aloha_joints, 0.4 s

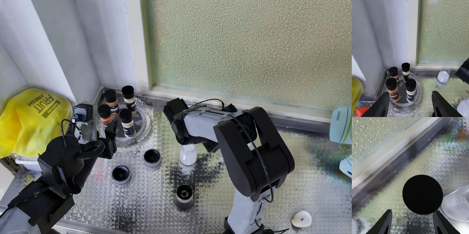R joints 23 98 54 -41 54 90, 321 -241 89, 37 -72 -59, -91 -39 -9, 57. L joints -36 40 26 5 -20 -3, 275 97 256, 95 -28 -16, -28 -96 -1, 59. Camera -139 -46 805, 60 -6 -80, -10 -100 0
[-0.635, 0.706, 0.455, 0.079, -0.345, -0.054, 0.64, 0.404, 1.711, 0.943, -0.708, 0.937, 1.564, 0.61]

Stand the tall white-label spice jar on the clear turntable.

[-0.635, 0.706, 0.455, 0.079, -0.345, -0.054, 0.64, 0.357, 1.752, 0.864, -0.581, 0.950, 1.433, 0.62]
